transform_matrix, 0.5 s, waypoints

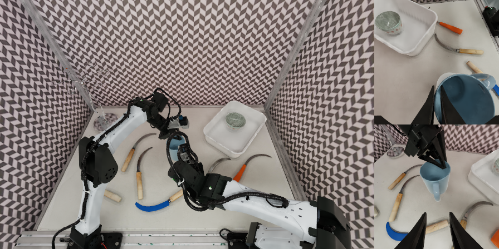R 248 -40 185, 75 25 -62, 30 -95 -1, 39. L 397 -14 163, -11 -65 -75, -99 14 2, 11. Camera -42 -57 798, 63 1 -78, 0 -100 -1
right matrix: 0.592 0.305 0.746 0.248 0.180 -0.952 0.246 -0.040 0.785 -0.011 -0.619 0.185; gripper: 0.039
left matrix: -0.092 -0.990 -0.105 0.397 -0.743 0.138 -0.655 -0.014 0.663 0.018 -0.749 0.163; gripper: 0.011

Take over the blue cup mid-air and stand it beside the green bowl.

right matrix: 0.584 0.346 0.734 0.294 0.226 -0.938 0.263 -0.024 0.779 0.012 -0.626 0.144; gripper: 0.040
left matrix: -0.091 -0.990 -0.106 0.396 -0.744 0.138 -0.654 -0.014 0.662 0.020 -0.749 0.163; gripper: 0.000
